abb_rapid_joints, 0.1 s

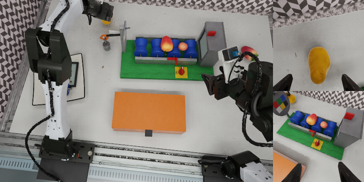R joints 22 54 46 -30 -5 -4, 282 -178 221, 70 37 -61, 46 -89 0, 62. L joints -3 137 122 -42 4 8, 592 254 90, 52 -12 -84, -23 -97 0, 80. Camera -11 50 799, 33 2 -94, 10 -99 1
T_ROB_R: MoveAbsJ [21.8,54.2,46.4,-30.0,-4.6,-4.3], vmax, fine, tool0;
T_ROB_R: g_MoveTo 62.0;
T_ROB_L: MoveAbsJ [-3.4,137.4,121.7,-42.3,4.1,8.2], vmax, fine, tool0;
T_ROB_L: g_MoveTo 79.5;

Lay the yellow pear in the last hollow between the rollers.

T_ROB_R: g_MoveTo 62.2;
T_ROB_L: MoveAbsJ [-4.2,143.1,128.0,-45.6,2.7,5.8], vmax, fine, tool0;
T_ROB_L: g_MoveTo 79.7;
